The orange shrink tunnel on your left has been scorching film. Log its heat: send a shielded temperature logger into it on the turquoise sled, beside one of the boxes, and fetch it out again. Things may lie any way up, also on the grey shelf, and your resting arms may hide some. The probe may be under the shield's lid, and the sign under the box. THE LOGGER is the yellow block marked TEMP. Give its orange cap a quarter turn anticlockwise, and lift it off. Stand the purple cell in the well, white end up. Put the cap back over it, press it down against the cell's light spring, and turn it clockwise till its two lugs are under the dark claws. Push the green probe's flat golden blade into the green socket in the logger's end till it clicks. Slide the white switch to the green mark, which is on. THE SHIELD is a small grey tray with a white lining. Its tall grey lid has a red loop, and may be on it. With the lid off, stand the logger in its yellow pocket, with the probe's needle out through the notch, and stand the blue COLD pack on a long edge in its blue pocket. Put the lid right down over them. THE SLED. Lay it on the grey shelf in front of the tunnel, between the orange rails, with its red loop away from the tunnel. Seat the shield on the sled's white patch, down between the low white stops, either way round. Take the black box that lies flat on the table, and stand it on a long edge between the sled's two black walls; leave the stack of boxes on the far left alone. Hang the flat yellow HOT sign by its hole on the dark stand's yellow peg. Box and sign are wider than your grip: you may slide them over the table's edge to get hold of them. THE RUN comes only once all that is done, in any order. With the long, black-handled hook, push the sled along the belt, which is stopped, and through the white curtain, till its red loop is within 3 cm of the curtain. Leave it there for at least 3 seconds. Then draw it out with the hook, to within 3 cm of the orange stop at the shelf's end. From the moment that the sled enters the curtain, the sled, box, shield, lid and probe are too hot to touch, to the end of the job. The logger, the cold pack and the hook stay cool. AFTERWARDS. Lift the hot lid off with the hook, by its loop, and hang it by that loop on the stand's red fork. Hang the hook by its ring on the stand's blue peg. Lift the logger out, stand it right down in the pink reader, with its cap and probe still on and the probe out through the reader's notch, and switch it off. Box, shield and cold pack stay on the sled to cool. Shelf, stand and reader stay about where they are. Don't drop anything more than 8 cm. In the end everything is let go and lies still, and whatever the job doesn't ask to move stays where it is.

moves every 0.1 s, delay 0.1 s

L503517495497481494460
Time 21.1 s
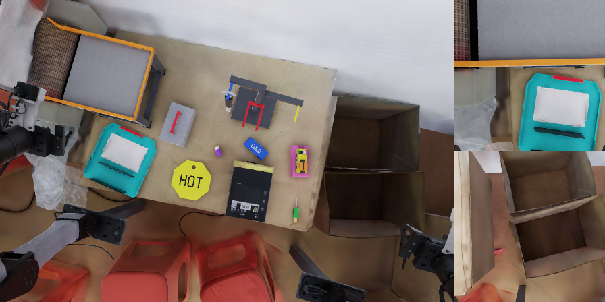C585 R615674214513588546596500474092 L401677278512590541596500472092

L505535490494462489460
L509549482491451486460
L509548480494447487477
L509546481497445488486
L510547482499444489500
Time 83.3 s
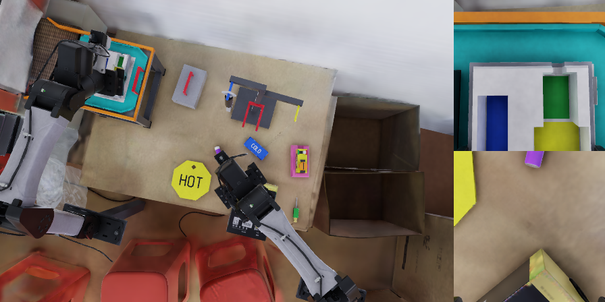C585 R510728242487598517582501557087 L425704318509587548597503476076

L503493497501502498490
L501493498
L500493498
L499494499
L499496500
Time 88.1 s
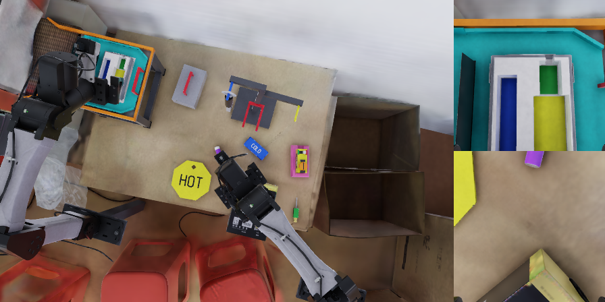C585 R510728242487598517582501557087 L424694312515582556597500474091

L501505500
L501503500
hold
hold
hold
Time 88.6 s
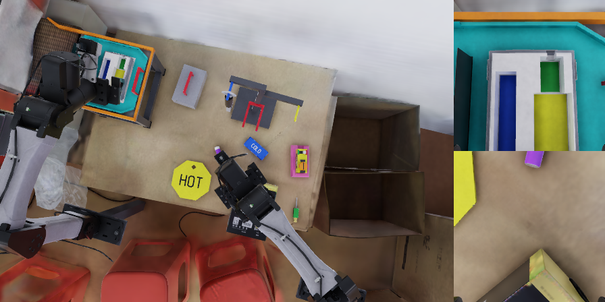C585 R510728242487598517582501557087 L424696312514583554597500474091

hold
R510485520510492514474
R519469539521484528474
R534465548529482533486
R536455559537483534500
R524467551539483528500
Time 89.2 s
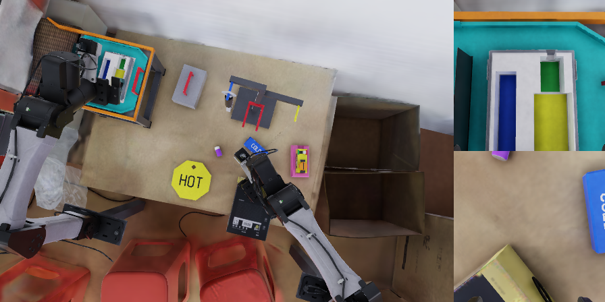C585 R524729248472593523578508562061 L424696312514583554597500475091

R514484541536483522500
R509502529529485516500
R510508525525489512500
R504501523521493510500
R496497521517494508500
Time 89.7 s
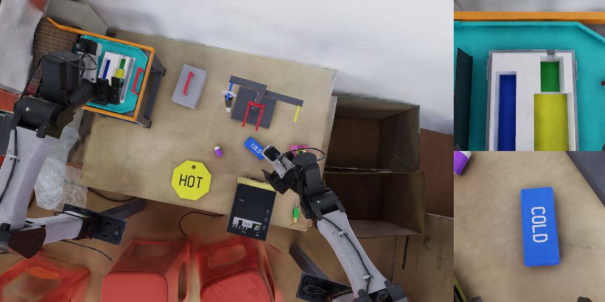C585 R537736256454579541571504570061 L424696312514583554597500475091

R489497517514494507500
R490504513510495506500
R492513505505496504500
R494517502503496503500
R494510502503496503500
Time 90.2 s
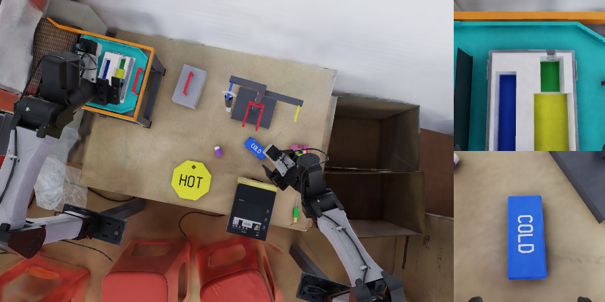C585 R537739259452574547570500572061 L424696312514583554597500475091

R494503504504496504500
R493497505505496504500
R493495505505496504500
R494496504504497504500
R494497504504497504500
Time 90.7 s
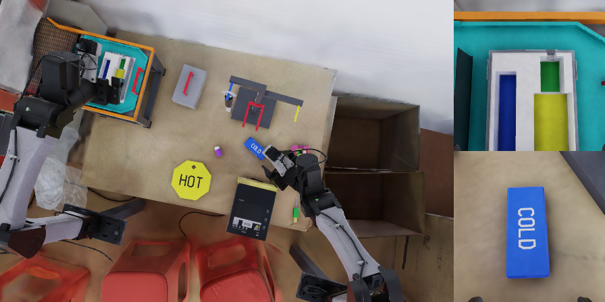C585 R537742258451574546569500572061 L424696312514583554597500475091

R495497503503497503500
R497499502502498502500
R499499502
hold
hold
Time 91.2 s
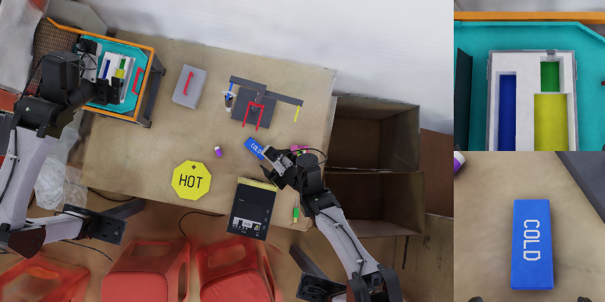C585 R535741259448571547567500574061 L424696312514583554597500475091

hold
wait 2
R496505504501501500500
R491508508503502501500
R491508508503502501500
R491506508
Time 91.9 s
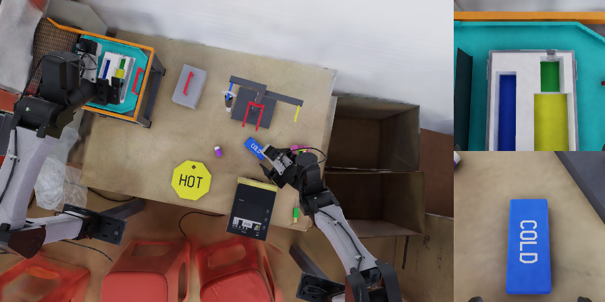C585 R535743261447571547567500574061 L424696312514583554597500475091

R490504508501501500500
R489505507
R489504508
R489497509
R489494512
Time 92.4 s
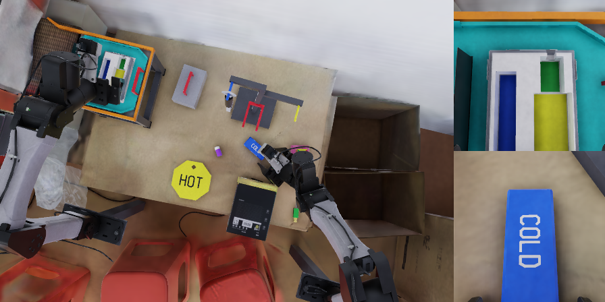C585 R534748261447571546567501575061 L424696312514583554597500475091

R489494513502501500500
R488497513
R490497511
R491496507
R493496505
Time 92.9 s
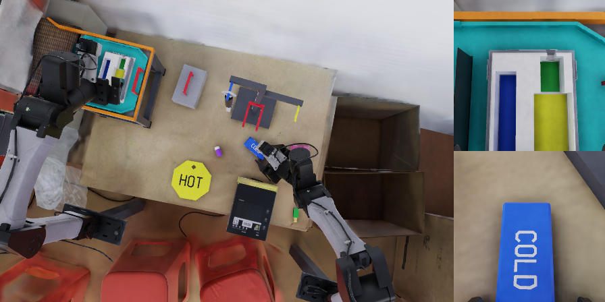C585 R532749264447571546566501575061 L424696312514583554597500475091

R493496505
R493496505
R493496505
R495497504
R499498503
R502500502
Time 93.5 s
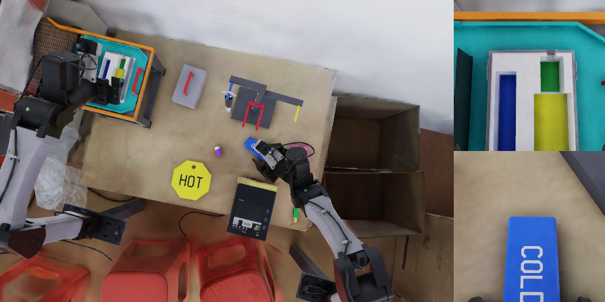C585 R530748264446570547566500575061 L424696312514583554597500475091

R502500501
R502500500
hold
R501501498
R501501498
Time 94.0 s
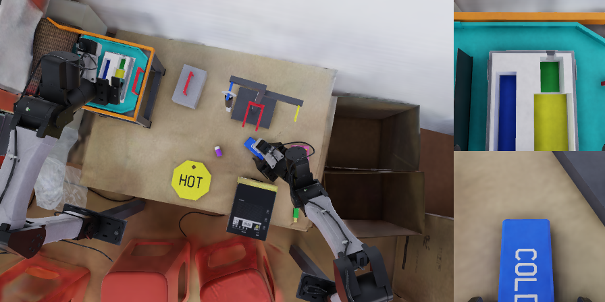C585 R530748265448570548567500574061 L424696312514583554597500475091

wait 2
R500500499500500500460
R500500499500500500460
R500500499500500500460
R500500499500500500468
R500500499500500500468
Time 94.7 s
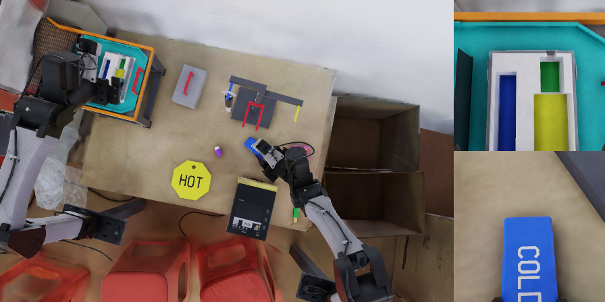C585 R530748265448571548567500574034 L424696312514583554597500475091

R500500499500500500468
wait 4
R502488495497500499490 L503492496499503499500
R503477491495500498490 L507483492497506498500
R502458496500498497490 L520480472495514493460
R500441505507496497490 L533486453492521489460
R486431503518487496490 L543495438490528486473
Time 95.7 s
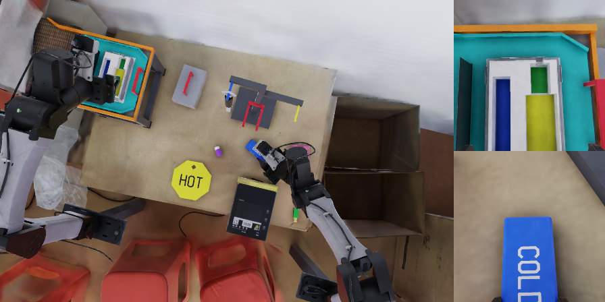C585 R531745263449574544567502574034 L426690310520582553595496470063

R473431495526479493490 L552493430491532483494
R462438482531472490490 L557499429491535480500
R457445476534468488490 L560506430490536479500
R459455472535468488490 L563516432488537478500
R460458474538469488490 L565518434488538477500
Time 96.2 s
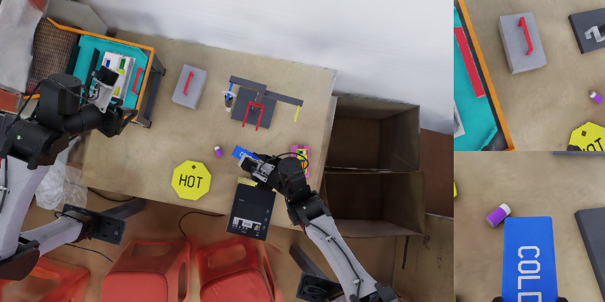C585 R519725257443566548543475587034 L444688287552580532576474441048

R460458476539470490490 L566518438488537475500
R460455478540471492490 L567516440489537473500
R463456480536475495490 L565516441488535473500
R467458481532478497490 L563518443487534475500
R478465490524486500490 L555523447486530480500
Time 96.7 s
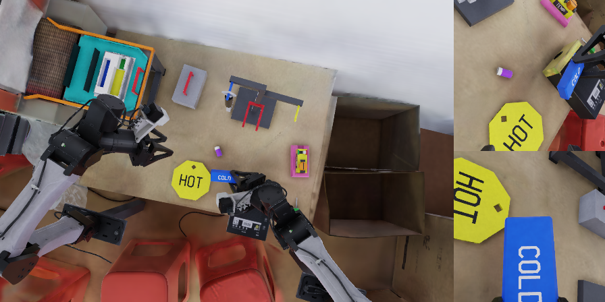C585 R504718244433559545505443582034 L467696263575566491537447424048

R488471498517492502490 L546525450486526484500
R496475504512497503490 L529517466490518488500
R498477505510499503490 L515508480494511491500
R498477505509499504490 L506503491496505493500
R498477505509499504490 L503504494497504495500
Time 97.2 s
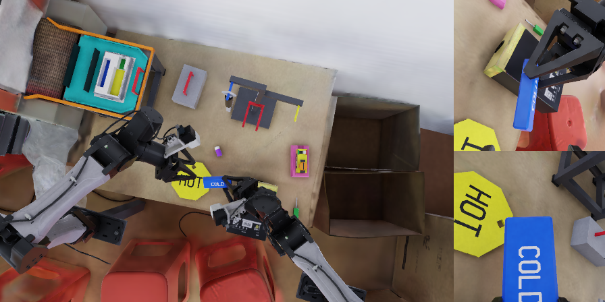C585 R500716241430556545496435576034 L481702250577554465512435425048

R498479504508499504490 L501505494497503496500
R499485503505500503490 L500506493496503497500
R500493502 L500506494497503498500
L500503497498502498500
R501503500 L501502499
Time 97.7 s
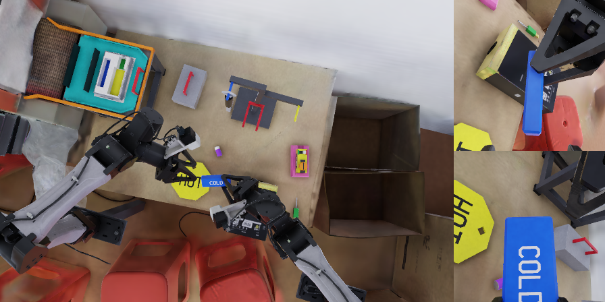C585 R499710242428550548498429570034 L481703249578550463508433426048

R501503500 L500503500
R501502500 L500502500
hold
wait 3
L506504498500502501500
L513507496499503500500
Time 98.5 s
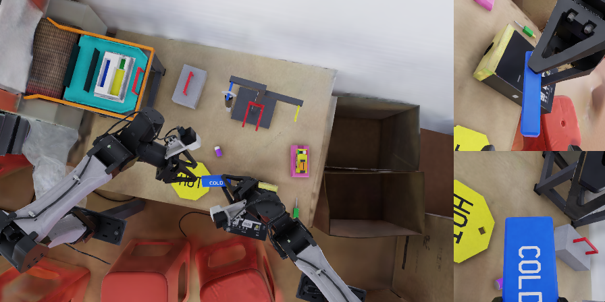C585 R499710242428550548498429570034 L482703248578549461506432427048

L513506496499503500500
L514503495500504500500
L514499494500504500500
L514498494500504500500
L514496495500504499500
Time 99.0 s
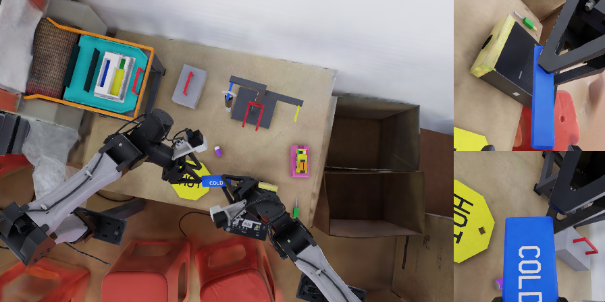C585 R499710242428550548498429570034 L484709246575550457505430428048

L511492498501502498500
L511492499501502498500
L512492498501502498500
L514493497501503499500
L514493497501503499500
